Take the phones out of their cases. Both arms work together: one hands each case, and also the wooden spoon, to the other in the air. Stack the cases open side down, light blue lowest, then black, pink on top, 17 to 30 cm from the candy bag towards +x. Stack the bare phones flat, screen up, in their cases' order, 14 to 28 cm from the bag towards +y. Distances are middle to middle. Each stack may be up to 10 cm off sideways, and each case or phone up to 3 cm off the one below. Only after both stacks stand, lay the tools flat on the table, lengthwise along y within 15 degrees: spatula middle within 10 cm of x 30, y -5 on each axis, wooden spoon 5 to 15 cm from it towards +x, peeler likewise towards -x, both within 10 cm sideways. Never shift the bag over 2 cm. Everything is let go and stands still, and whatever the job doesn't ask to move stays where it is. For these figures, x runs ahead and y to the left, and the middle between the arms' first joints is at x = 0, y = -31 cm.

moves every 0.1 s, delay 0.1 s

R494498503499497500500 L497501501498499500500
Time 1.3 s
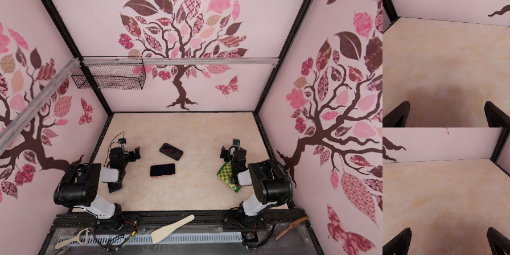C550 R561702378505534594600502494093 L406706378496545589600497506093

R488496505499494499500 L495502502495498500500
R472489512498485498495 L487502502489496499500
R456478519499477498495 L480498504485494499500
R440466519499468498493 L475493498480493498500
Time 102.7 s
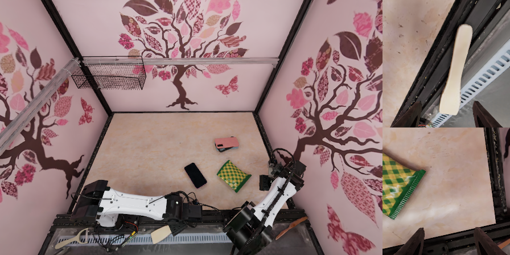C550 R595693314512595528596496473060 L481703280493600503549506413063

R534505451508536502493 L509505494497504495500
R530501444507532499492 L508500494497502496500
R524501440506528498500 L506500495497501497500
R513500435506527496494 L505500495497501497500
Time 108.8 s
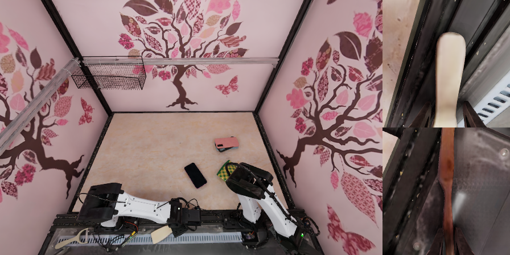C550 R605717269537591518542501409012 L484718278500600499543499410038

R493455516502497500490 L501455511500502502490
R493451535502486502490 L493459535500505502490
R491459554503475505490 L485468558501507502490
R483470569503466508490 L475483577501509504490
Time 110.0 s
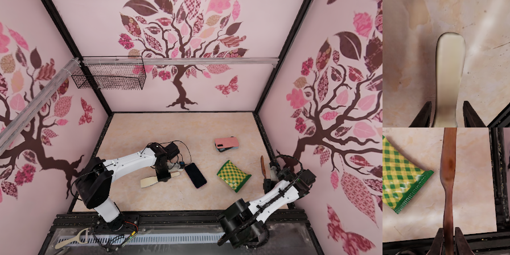C550 R592690318500593538600501497012 L461706334500600498528498404038

R469483569503455499490 L425498544500521501490
R454486570505454499490 L430505533500520501490
R443487570506453500490 L437511524500519501490
R427491564506452501490 L461526512500516501490
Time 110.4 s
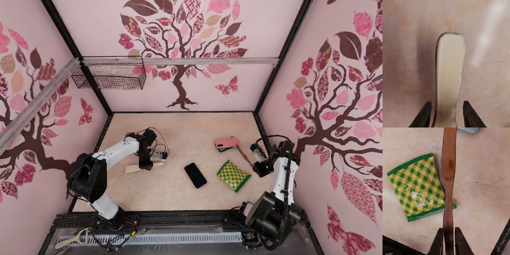C550 R579688339480593530588503548012 L437706349500600499517499402038

R417495559505452502490 L481538503499513501490
R403499546505452503490 L495536499499509501490
R393502537505452504490 L499526501500505500490
R386505519504454504490 L500512504502503500490
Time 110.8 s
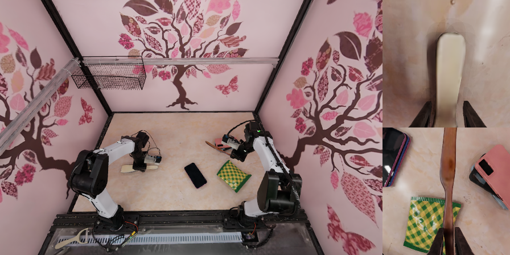C550 R551689357466593516549503587012 L429716350499600496507496400038

R384507507504455505490 L500506503
R409505498503466505490 L499504500
R433503496502475505490 L498504497
R466497498502488504490 L498504496
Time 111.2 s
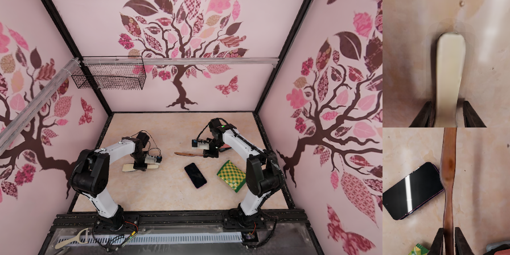C550 R516694358460592499503503600012 L430717352500600500505500400038

R484494501502495503490 L498504496
R493493501501498503490 L498504495
R494493501 L498504495
R494493500 L498504495
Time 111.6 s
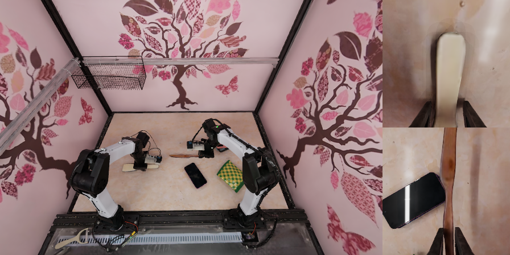C550 R511695358460591498497501600012 L430717352500600500505500400038

R495493500 L498504495
R495493500 L498504495
R494493500 L498504496
R494493500 L498503497
R494493500 L499502498
R495493500
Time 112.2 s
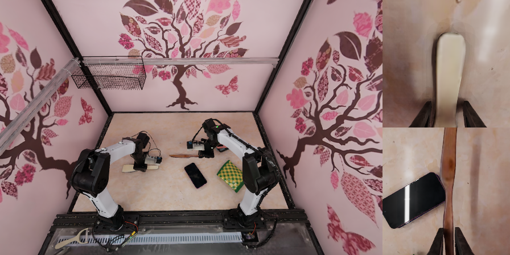C550 R511695358459591498497501600012 L430718351500600499505499400038

R495493500
R495494499
R496495499
R496495499
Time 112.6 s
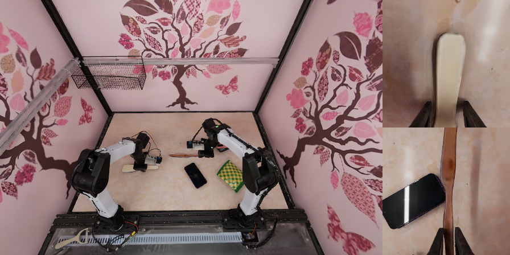C550 R511694359459591498497501600012 L429718351499600498505498400038

R496495499
R496495499
R496495499
R497496499
R498498497
R499500497
R499500497
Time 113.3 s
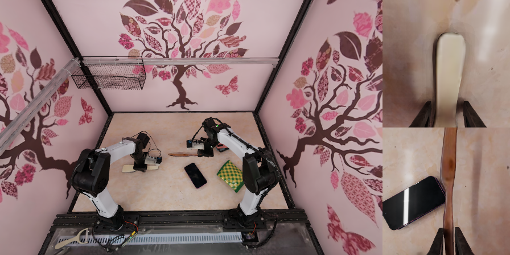C550 R510693359457590498496500600012 L429718351499600498505498400038

R500500498
R500500498
hold
L499500500500500500523
L499500500500500500523
L500500500500500500521
hold
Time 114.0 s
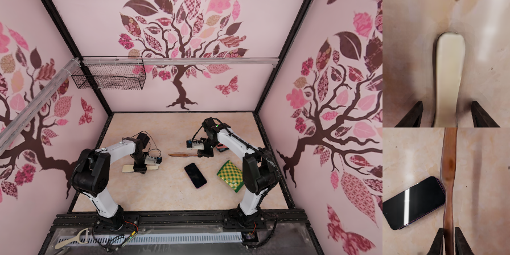C550 R510693359457590498496501600012 L429718351499600498505498400059

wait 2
L500491501
L500482501
L505464503500499497500
L511447507502499494500
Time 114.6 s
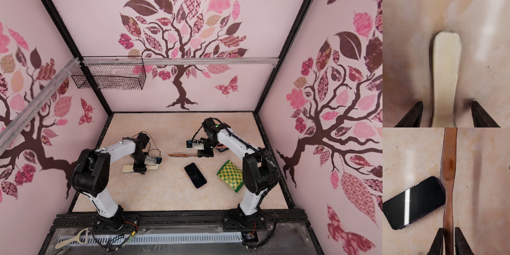C550 R510693358457590497496501600012 L429717350499600496505496400059

L533447512505499481500
L553455512505498470500
L571464509502500460500
L581464511501500454500
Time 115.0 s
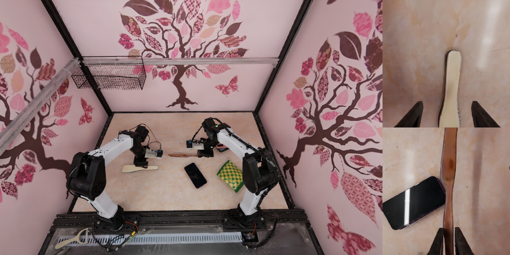C550 R510693358457590497496501600012 L437705354514599499504499400059

L584457514502501451500
L583453515502503451500
L573462513502503459500
L563472512502503467500
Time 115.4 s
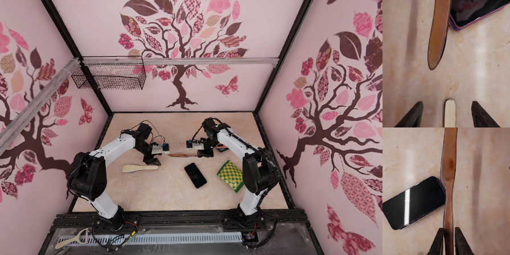C550 R510693358457590497496501600012 L458698355551586498502497400059

L550486510502502477500
L540497508502500484500
L529501507501499489500
L522500506501499491500
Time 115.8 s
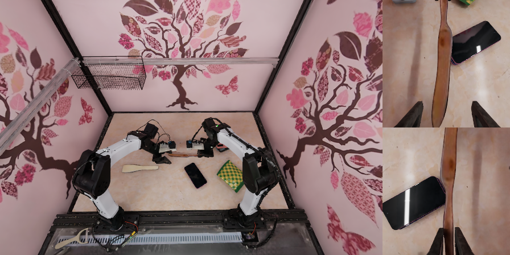C550 R510693358457590497496501600012 L472698356565576497499497400059

L515494508502499492500
L511491507502499493500
L509491505502500494500
L508491504502500494500
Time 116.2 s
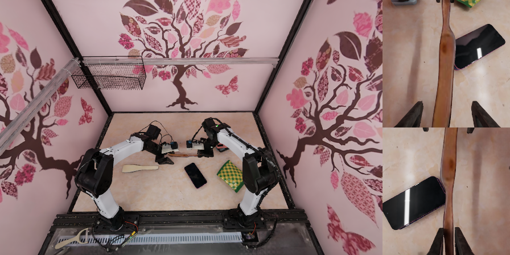C550 R510693358457590497496501600012 L474699357566575497500497400059

L508491504502500494500
L508491504501500494500
L508491504501500494500
L508491504501500494500
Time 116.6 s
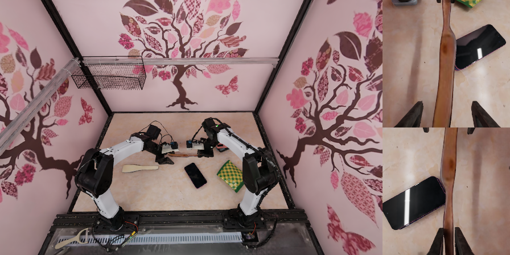C550 R510693358457590497496501600012 L474700357566575498500497400059

L508491504501500494500
L508491504501500494500
L508491504501501494500
L506492503502501495500
L506492503502501496500
L505492503502500496500
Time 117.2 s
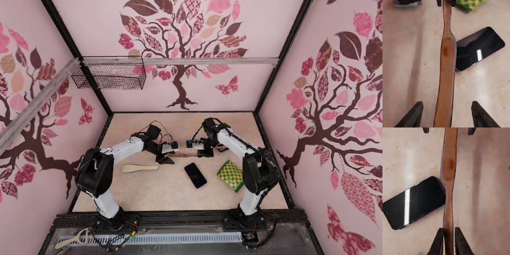C550 R510693358457590497496501600012 L475699357567574498500497400059

L505492503502500496500
L505492503501500496500
L505493502501501496500
L505493502501501496500
L505493502501501496500
L504493502501500496500
L504493502501500496500
L504493502501500497500
L504493502501501497500
L504493502501501497500
L504493502501501497500
L504489502501500497492
L504485502501500497492
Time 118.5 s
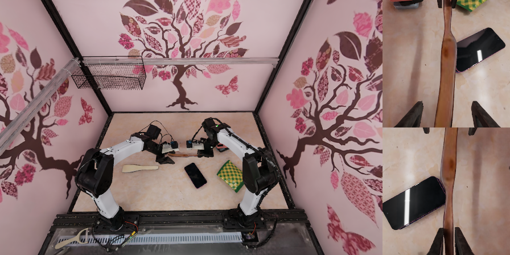C550 R510693358457590497496501600012 L475699357568573498500497400058

L504482502501500497489
L505479503502500497493
L505480503502500496500
L504483502502501496500
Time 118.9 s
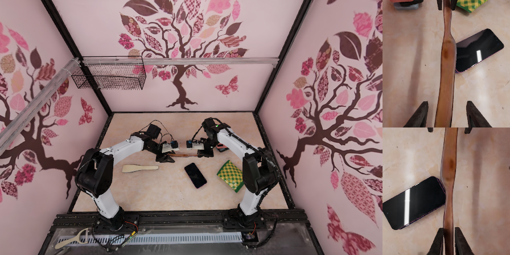C550 R510693358457590497496501600012 L475698357568574497500496400046

L504484502502500497460
L504484503502500497460
L504484504503500497476
L504484503503500497485
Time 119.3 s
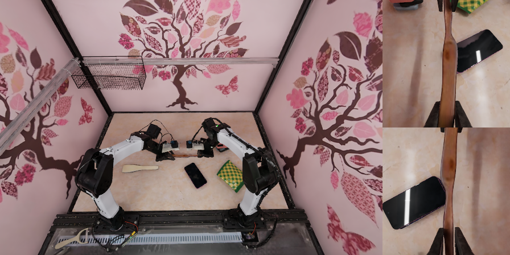C550 R510693358457590497495501600012 L475698357568574497500496400015

L504484503503500496485
L504484503503500496485
L504484503503500496490
L504484503503500497490
L504484503503500496490
L504484503503500497490
L504485503503500497490
L504485503503500497490
L504484503503500497490
L504484503503500496490
L504485503503500496490
L504485503503500497490
L504485503503500497490
L504484503503500497490
L504484503503500496490
L504485503503500496490
L504484503503500496490
L504485504503500497490
L504484504503500497490
L504484504503500496490
L504485503503500496490
L504484503503500496490
L504485503503500496490
L504485503503500496490
L504485503503500496490
L504485503503500496490
L504485503503500496490
R500500501500500500534 L504485503503500497490
R500500500500500499534 L504485503503500497490
R501501499500499499525 L504487503502501497490
R502502494498497499500 L502497502
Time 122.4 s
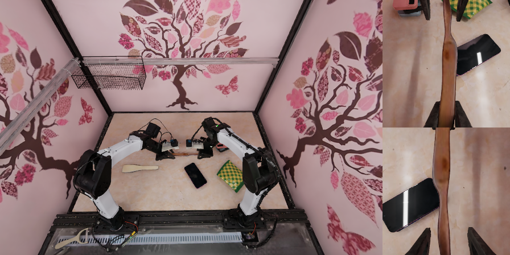C550 R509693360457590500499499600045 L476694358570572499500498400015

R502502492498496499500 L500504500
R503502491498496499500 L499506500
R506497491498495499500 L498507500
R509493491497495499500 L498507500
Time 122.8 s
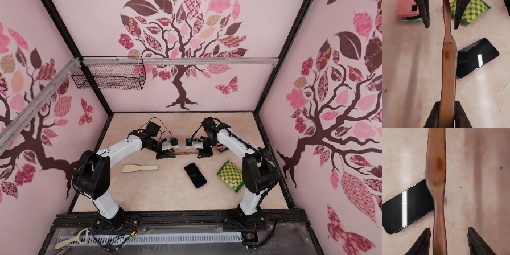C550 R509692361456590501500499600045 L477692358571570499500499400015

R518481490497495498500 L492509504500500503490
R526470489497494498500 L485510509500499504490
R540465484497494498506 L466515519500499506490
R549463477497493498506 L449520528501498508490
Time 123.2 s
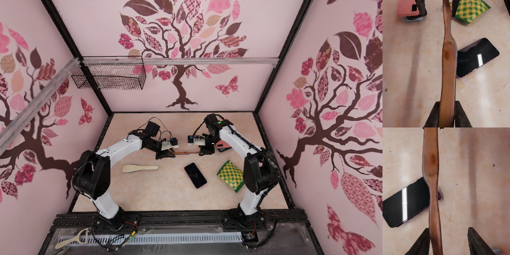C550 R513687363457590503502498600046 L475692359571571500500499400015

R554466468496491499511 L431528531500498509490
R552467464497490500509 L423534525498500510490
R539476464496489501506 L419534516496502510490
R525482465496489502500 L418531509496504509490
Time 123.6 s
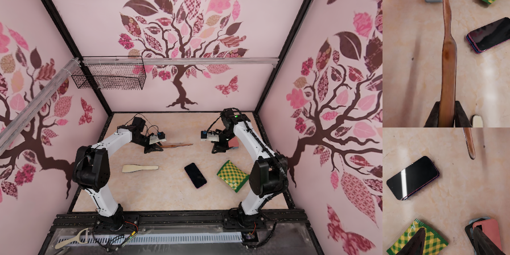C550 R530678362459591505505497600059 L455695371567574507508502400015

R510488470496489502500 L419529499495505508490
R502491474496489503500 L419528492494506507490
R498492478497490503500 L422528484493507505490
R497492480497491503500 L424528478493507503490
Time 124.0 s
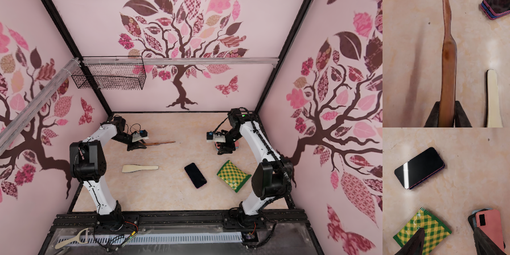C550 R535676359460592503503498600060 L428699377564576510511503401015

R497492481497492503500 L446539475492507502490
R498492482497493503500 L467550475492508501490
R498493482497493503500 L487553478492508501490
R498493482497493503500 L498552480492507501490
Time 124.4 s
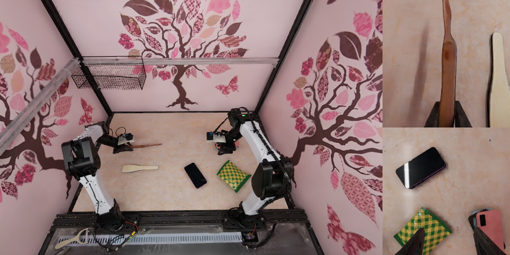C550 R535676359460592502502498600060 L410705376564576510511504401015

R497493482497493503500 L499543483493505502490
R497493482497493503500 L498535485493504502490
R497493482498493503500 L498528485493504502490
R498493483498493503500 L498524484492503502490
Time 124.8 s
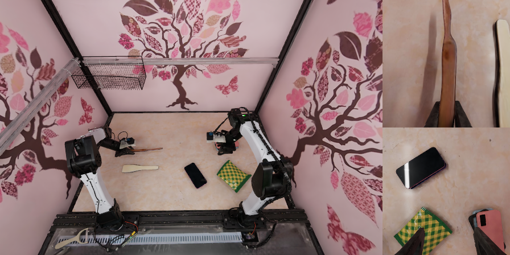C550 R535676359460592502502498600060 L410713375564576509508504400015

R498493482498493503500 L499522482491503502526
R498493482498493503500 L499521481491503501526
R497493482498493503500 L499521481490503501521
R497493482498493503500 L500521481490503501500
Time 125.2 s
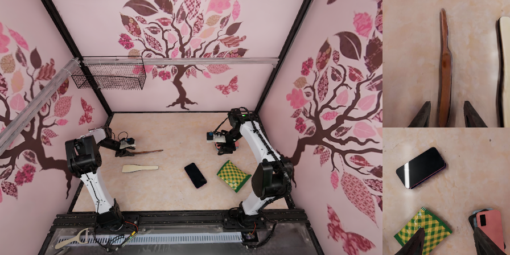C550 R535676359460592502502498600060 L410713376564576509508506400040

R498493483498493503500 L500521480490503501500
R498493483498493503500 L500521481490503501500
R498493483497493503500 L499513480490503501500
R497493482498493503500 L498504480490503501500
R498494482497493503500 L491485475489499502500
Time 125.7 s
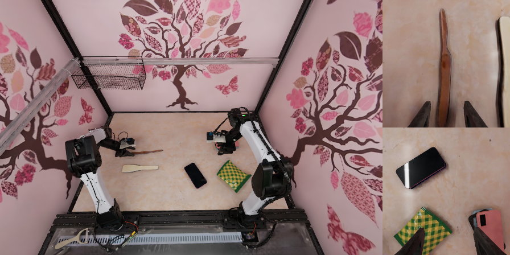C550 R535676359460592502502498600060 L410713375564576509508505400040

R498494482497493503500 L485466472489496504500
R498494482497493503500 L469457456487481508500
R497494482497493503500 L454456442483468511500
R497494482497493503500 L449469424479454511500
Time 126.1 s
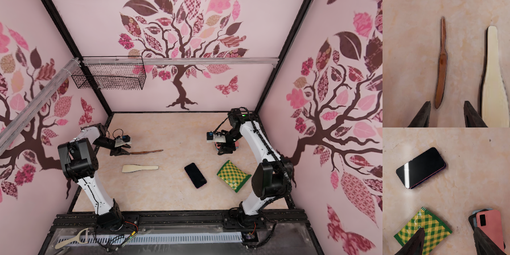C550 R535676358460592502501498600060 L404701371560578515518505402040

R498494484498494503500 L450485417475447510500
R499494485498494502500 L459500414474442508500
R499495486498494502500 L464506417476439507500
R498495486498494502500 L471514417478437505500
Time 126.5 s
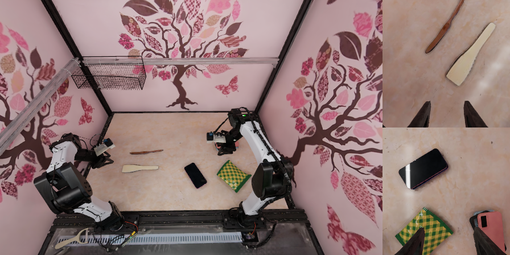C550 R535675358459591501500499600060 L390689348540586532566498425040

R498495487498495502500 L474519419481435505500
R499495487498495502500 L475525424483434503500
R499495487498495502500 L474527429484434502500
R499495487498495502500 L470526434485434499500
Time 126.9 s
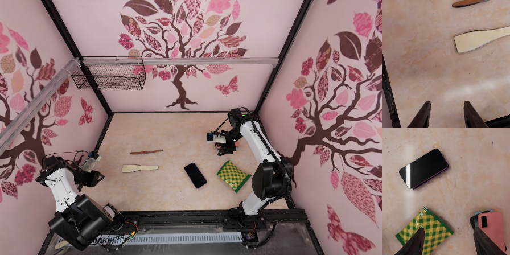C550 R535675357459591501500499600060 L383690324510591541598497483040

R498495487498495502500 L468524437486435496500
R498495487498495502500 L466519437487436493506
R499495487498495502500 L467515436487438491506
R499495487498495502500 L472512434488439490506
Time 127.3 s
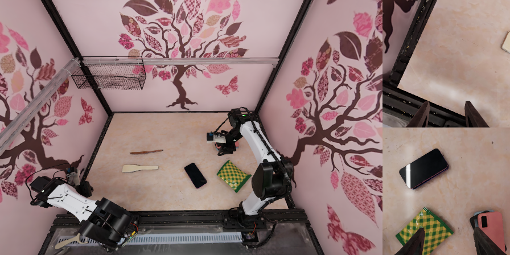C550 R535675357459591501500499600060 L373693307486593534587496548044

R499495487498495502500 L477510432489441489500
R498495487498495502500 L484506430490441490505
R498495487498495502500 L490503429490441490500
R499496489499496502500 L500504428491441489505
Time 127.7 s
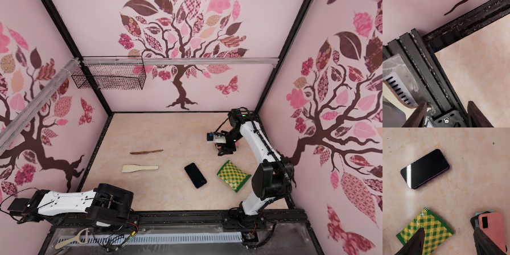C550 R535675357459591500499500600060 L365694288477596518541493591050

R499496490499496502500 L507504428492442488500
R499497491499496501500 L511515441493453489500
R500498491499497501500 L512525455493464490500
R500498491499497501500 L510531472494479491500
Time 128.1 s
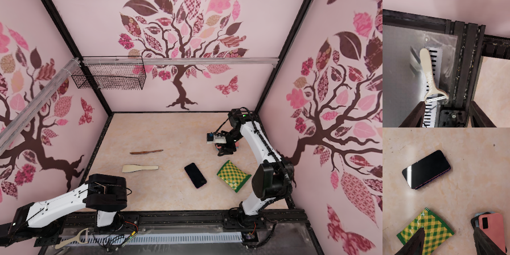C550 R534675356458591500498499600060 L364694269478597503485494599053

R500498491498497501500 L509534482495489492500
R500498491498497501500 L507526486495494493500
R500498491498497501500 L505517488495497495500
R500498492498497501500 L505512489495497495500
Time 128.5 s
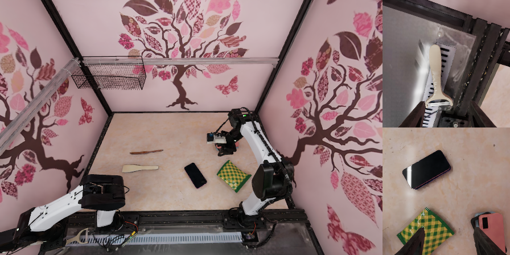C550 R534674356458591500498499600060 L365701267480598500474494596053

R500499492499497501500 L508512490495498494500
R500498493 L510512490495498493500
R500498494 L510512491495498492500
R500499494 L510512491495498492500
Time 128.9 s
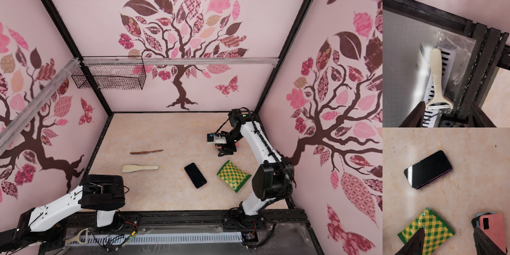C550 R534674356458591499497499600060 L364701266479598500473494596053

R500500495 L510512491495498492500
R500500495 L510512491496499492500
R500500494 L510511491496499493500
R500500495 L510511491496499493500
R500500494 L510511491495499493500
R500500495 L510511491495499493500
R500500495 L510511491495499493500
R500500495 L510511491495499493500
R500500494 L510511491495499493500
R500500494 L510511491495499492500
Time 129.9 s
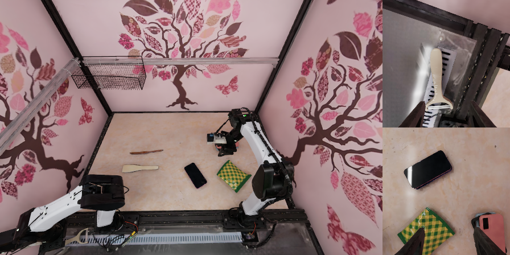C550 R534674356458591499496499600060 L364701266479598500472494596053

R500500495 L509510493496499493500
R500500495 L507507494497500495500
R500501495 L506505496497500497500
R500501495 L505504496498500497500
